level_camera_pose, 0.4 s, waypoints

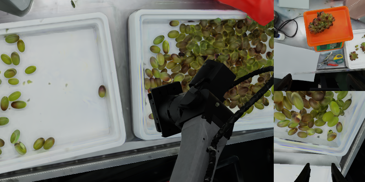R 440 944 -58, 8 100 -2, 26 -4 -96, 38. L -300 668 -114, -1 88 47, 100 -2 4, 93. Camera 1054, 39 92 -2, 92 -39 0
R610736235508600498526496404038 L425667221499588547600498504093

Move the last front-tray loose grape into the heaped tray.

R588737242524597503515499401039
